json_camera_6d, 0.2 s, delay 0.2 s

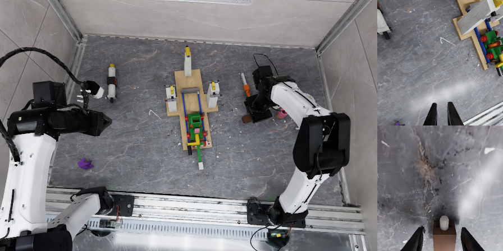R 262 -41 877, -2 33 94, 32 90 -31, 47. L -261 -13 674, 36 -4 93, 92 17 -35, 13. Camera 829, 1 -34 -94
{"right": {"position": [0.262, -0.041, 0.877], "rotation": [0.948, -0.292, 0.124, 0.316, 0.896, -0.311], "gripper": 0.047}, "left": {"position": [-0.261, -0.013, 0.674], "rotation": [0.148, -0.984, -0.099, 0.921, 0.174, -0.349], "gripper": 0.013}}

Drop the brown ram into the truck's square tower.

{"right": {"position": [0.264, -0.037, 0.883], "rotation": [0.946, -0.308, 0.103, 0.324, 0.891, -0.319], "gripper": 0.013}, "left": {"position": [-0.261, -0.013, 0.674], "rotation": [0.149, -0.984, -0.100, 0.921, 0.175, -0.347], "gripper": 0.012}}
